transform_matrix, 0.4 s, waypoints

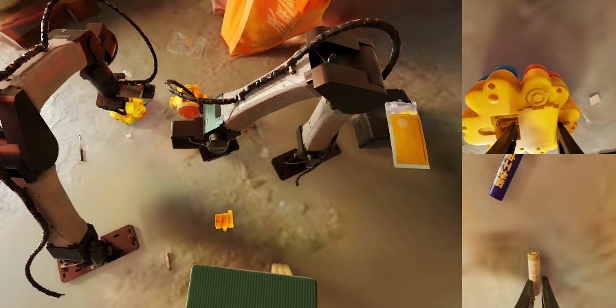R 126 -83 14, 17 -1 -99, -7 -100 0, 10. L 360 116 48, -1 1 -100, -92 40 1, 42. Camera -122 -20 701, 30 -13 -94, -42 -91 -1
right matrix: 0.982 -0.073 0.172 0.126 -0.073 -0.997 -0.008 -0.083 0.172 -0.005 -0.985 0.014; gripper: 0.010
left matrix: -0.401 -0.916 -0.009 0.360 -0.916 0.401 0.010 0.116 -0.006 0.012 -1.000 0.048; gripper: 0.042

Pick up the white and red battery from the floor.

right matrix: 0.939 0.265 0.218 0.134 0.257 -0.964 0.065 -0.084 0.228 -0.005 -0.974 0.065; gripper: 0.000
left matrix: -0.305 -0.952 -0.031 0.348 -0.950 0.307 -0.053 0.110 0.060 0.013 -0.998 0.099; gripper: 0.041
